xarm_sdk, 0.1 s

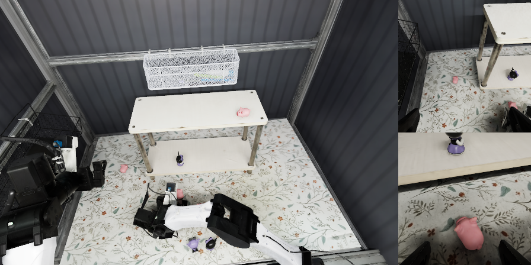R 310 96 43, 85 -23 -47, -26 -97 0, 75. L 269 316 375, 87 -8 -48, -9 -100 1, 94. Camera -120 10 874, 69 -4 -72, -10 -99 -4
right.set_servo_cartesian([309.6, 95.6, 42.7, 179.6, -62.2, -14.4])
right.set_gripper_position(679)
left.set_servo_cartesian([268.6, 316.1, 374.6, 179.3, -61.4, -4.3])
left.set_gripper_position(850)

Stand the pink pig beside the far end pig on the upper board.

right.set_servo_cartesian([331.8, 89.3, 25.0, 179.8, -62.0, -14.8])
right.set_gripper_position(682)
left.set_servo_cartesian([268.6, 315.9, 374.5, 179.3, -61.4, -4.4])
